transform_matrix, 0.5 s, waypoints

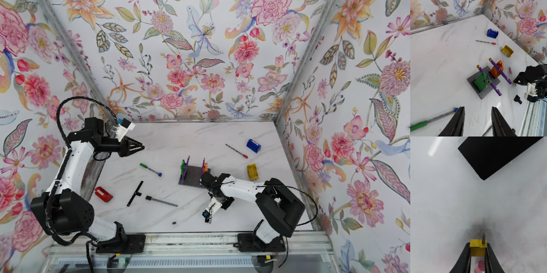R 177 -149 26, 10 -13 -99, 71 70 -2, 16. L 336 224 283, 34 -78 -53, -72 -57 38, 33. Camera -120 -61 901, 64 0 -77, -1 -100 0
right matrix: -0.695 0.712 0.098 0.177 0.701 0.702 -0.126 -0.149 -0.159 -0.018 -0.987 0.026; gripper: 0.016
left matrix: 0.601 -0.724 0.339 0.336 -0.251 -0.574 -0.780 0.224 0.759 0.384 -0.526 0.283; gripper: 0.033

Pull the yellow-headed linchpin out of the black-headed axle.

right matrix: -0.694 0.712 0.107 0.179 0.704 0.702 -0.107 -0.144 -0.152 0.001 -0.988 0.029; gripper: 0.000
left matrix: 0.548 -0.763 0.343 0.342 -0.245 -0.539 -0.806 0.222 0.800 0.358 -0.482 0.292; gripper: 0.034
